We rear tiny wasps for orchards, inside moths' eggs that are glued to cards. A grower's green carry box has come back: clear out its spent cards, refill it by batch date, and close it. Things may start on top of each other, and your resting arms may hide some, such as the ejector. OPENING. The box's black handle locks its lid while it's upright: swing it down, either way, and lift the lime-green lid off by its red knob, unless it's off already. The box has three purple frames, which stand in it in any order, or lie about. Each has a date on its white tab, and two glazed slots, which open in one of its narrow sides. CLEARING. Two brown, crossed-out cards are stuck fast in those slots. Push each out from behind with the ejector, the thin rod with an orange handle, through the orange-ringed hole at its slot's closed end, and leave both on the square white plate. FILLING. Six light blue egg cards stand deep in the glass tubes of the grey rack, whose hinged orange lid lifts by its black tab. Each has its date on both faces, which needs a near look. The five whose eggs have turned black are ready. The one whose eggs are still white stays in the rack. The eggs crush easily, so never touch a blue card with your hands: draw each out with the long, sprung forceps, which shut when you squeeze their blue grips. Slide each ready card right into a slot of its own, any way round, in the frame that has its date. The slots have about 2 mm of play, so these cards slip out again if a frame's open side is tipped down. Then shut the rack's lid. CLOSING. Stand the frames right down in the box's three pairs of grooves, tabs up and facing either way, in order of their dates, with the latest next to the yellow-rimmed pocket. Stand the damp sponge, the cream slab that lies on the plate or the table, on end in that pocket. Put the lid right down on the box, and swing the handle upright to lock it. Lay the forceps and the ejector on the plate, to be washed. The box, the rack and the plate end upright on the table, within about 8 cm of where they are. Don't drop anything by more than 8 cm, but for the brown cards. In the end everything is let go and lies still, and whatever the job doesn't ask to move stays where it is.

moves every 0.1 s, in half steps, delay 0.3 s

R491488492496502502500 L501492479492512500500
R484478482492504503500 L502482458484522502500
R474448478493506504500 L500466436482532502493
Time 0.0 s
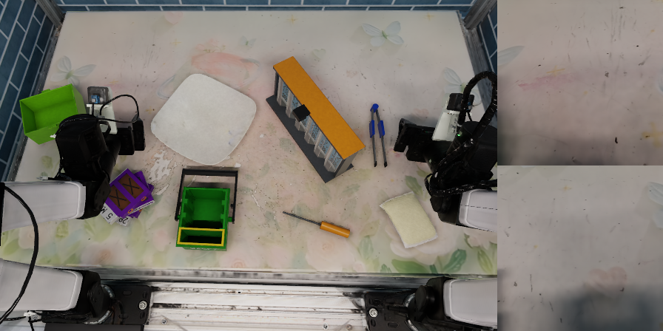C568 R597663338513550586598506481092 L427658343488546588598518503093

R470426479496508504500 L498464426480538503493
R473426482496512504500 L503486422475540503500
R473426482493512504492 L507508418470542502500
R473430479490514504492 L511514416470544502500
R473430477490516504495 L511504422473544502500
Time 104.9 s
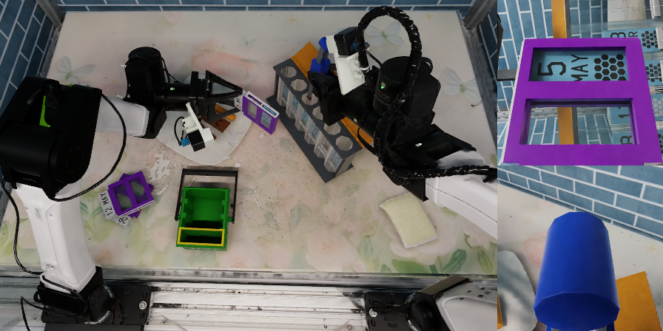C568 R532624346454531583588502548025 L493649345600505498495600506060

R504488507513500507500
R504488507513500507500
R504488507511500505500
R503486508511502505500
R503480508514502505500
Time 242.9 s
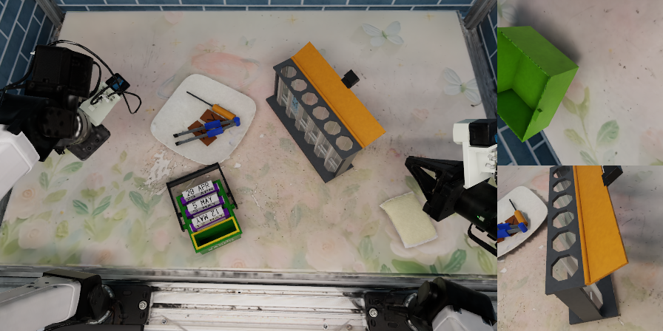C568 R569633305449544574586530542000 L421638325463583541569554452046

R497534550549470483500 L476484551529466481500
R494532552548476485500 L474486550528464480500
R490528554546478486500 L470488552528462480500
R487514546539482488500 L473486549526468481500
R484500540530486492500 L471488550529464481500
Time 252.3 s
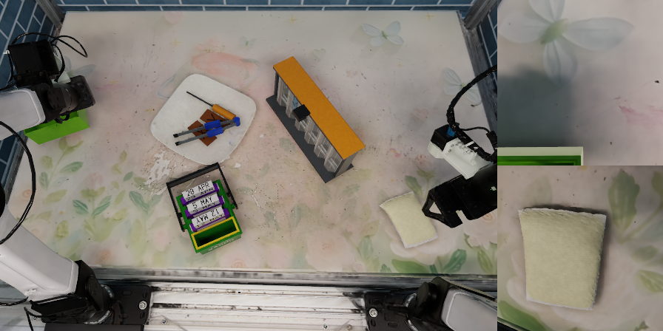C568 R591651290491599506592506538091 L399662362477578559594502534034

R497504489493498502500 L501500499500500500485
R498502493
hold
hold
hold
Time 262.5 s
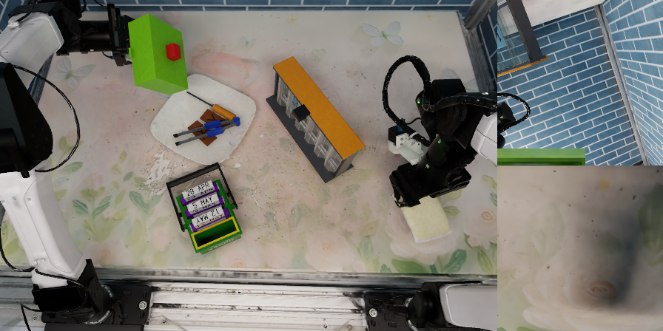C568 R581657294505599490596498526064 L454633376597518518489467594003

R407486493533508521500
R426494502527510518500
R425492509530510521500
R420490514533510521490
R430492518530510518490
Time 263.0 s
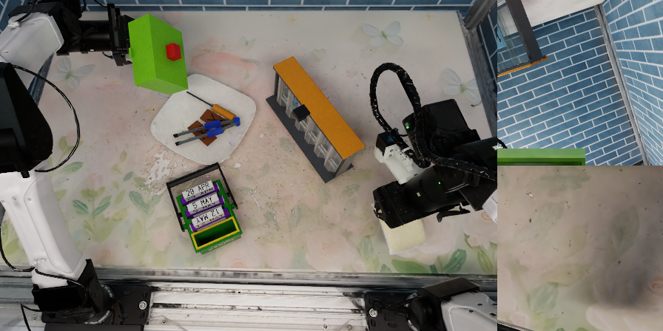C568 R564651288495599510596502530065 L454633376597518518489466593003

R425486523534510519504
R424482530539512520500
R431484528536510518500
R424476533540510522500
R419472538544512523490
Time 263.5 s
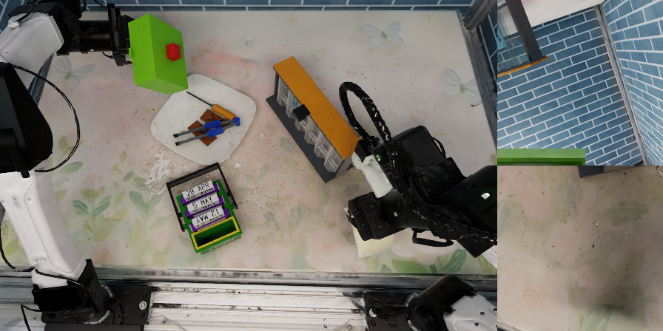C568 R551649286486596525595506531064 L454633376597518518489466593003

R433478535537512519490
R427472535540512522504
R423466537541512523500
R414466531543508525490
R406466526543508525490
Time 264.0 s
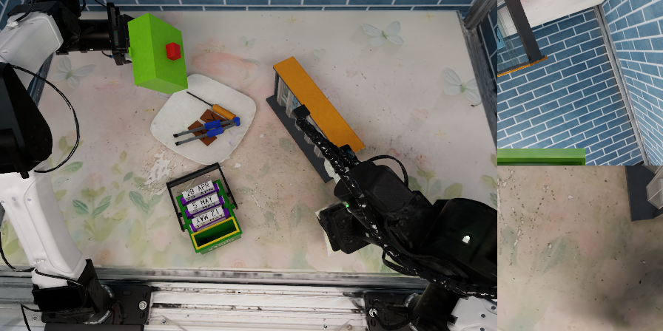C568 R539645287479589541594507534065 L454632376597519518489466593003

R404464525544508526504
R406462520543508525500
R404454519544510526500
R404448519544510529490
R417448520539510529490
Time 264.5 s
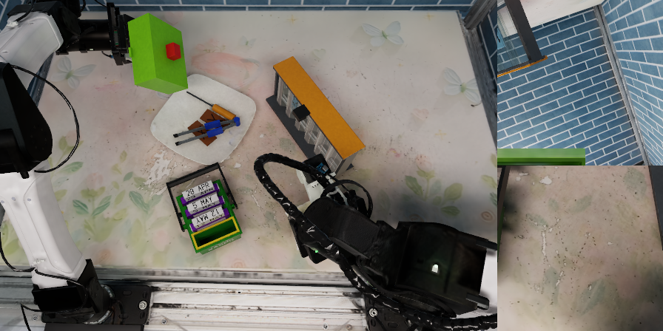C568 R523642286471577556591505541065 L454632376597519518489466593003

R414434520540512533504
R406424518543514536500
R394420509545512537490
R418432513536514535490
R421432510533516535504
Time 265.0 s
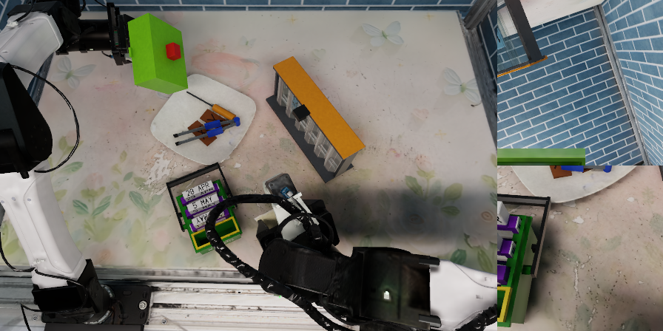C568 R510639285467564570590500543065 L454632376597519518489466593003

R417432506536516535500
R407434496536514535490
R411446495535514533490
R424450499532516530504
R444454504525514529500
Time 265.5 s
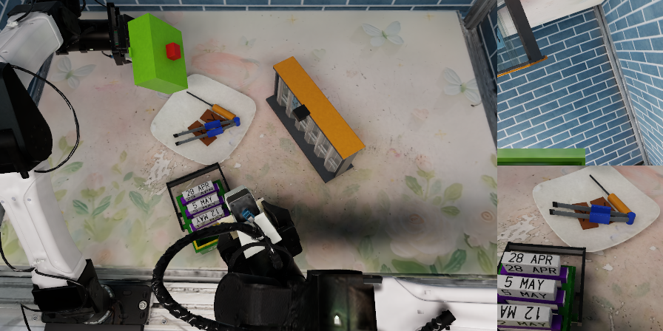C568 R494634283463547580591499542065 L454632376597519518489466593003

R460470504517512525490
R475484506513510524490
R477494503510508521504
R482502502509506517500
R490504502506506514490
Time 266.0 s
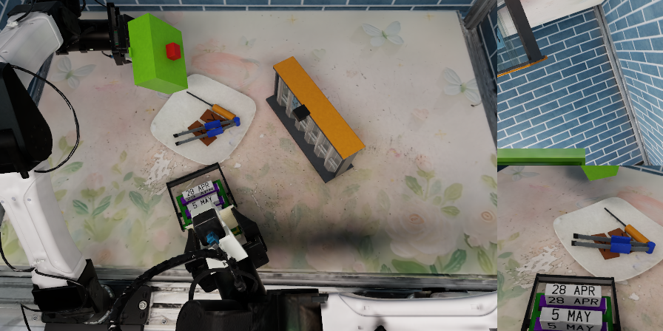C568 R485633282464536586592500539065 L454632376597519518489466593003

R496508504506506511490
R500514503506504508504
R500518503506504508500
R500520503506504506490
R499512504506506508490
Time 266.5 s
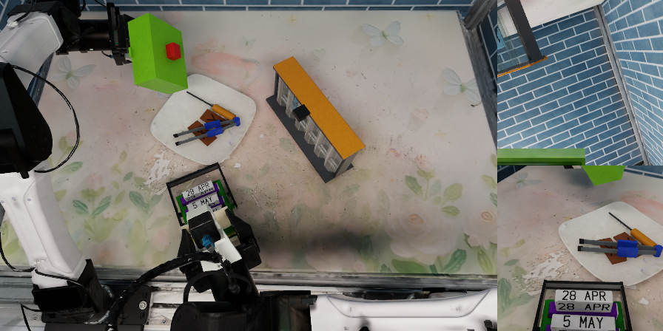C568 R483634281463534586592502539065 L454632376597519518489466593003

R499504504506506508504
R499500504504506510500
R499498504504506510490
R500500503504504510490
R500500503506504508504
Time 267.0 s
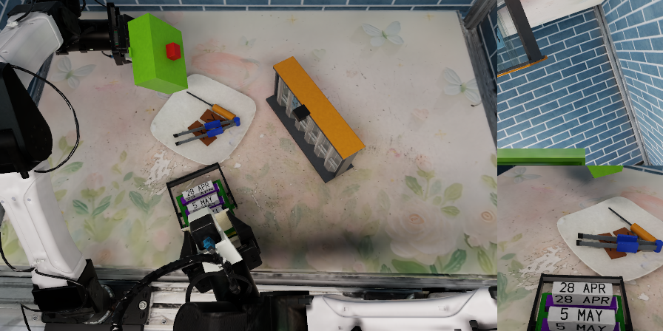C568 R484637281463535586592501539065 L454632376597519518489466593003

R500498503506504508500
R496494502503504508490
R494492500502502507490
R497494500500500506504
R497496500
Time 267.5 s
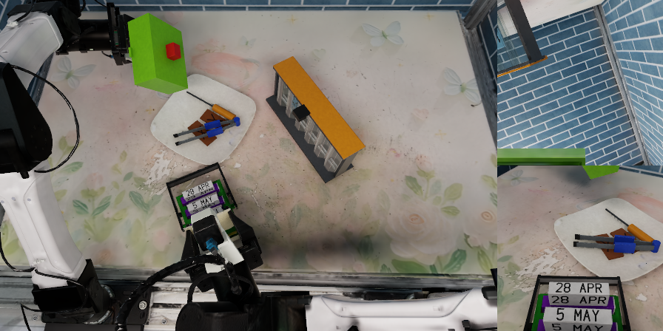C568 R484637282464532588593502537065 L454632376597519518489466593003

R499498499500500503490
hold
R500502500500500497504
hold
R501504501500500497490
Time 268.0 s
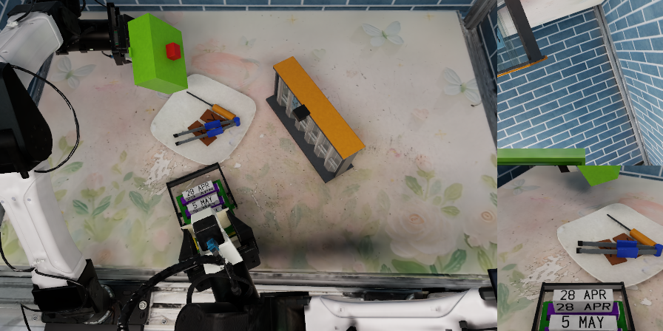C568 R483636282464530588593505537065 L454632376597519518489466593003

hold
R501502501500500497504
hold
R501504501500500497490
R501508499
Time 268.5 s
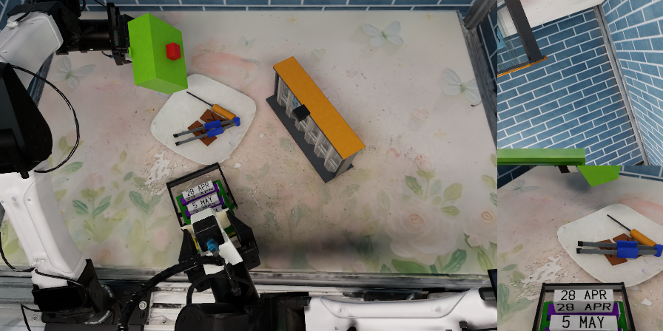C568 R483636282464530588593505537065 L454632376597519518489466593003

R501514499499500501504
R501512499
R503514497500500503490
R498514496
R497512497500500506504
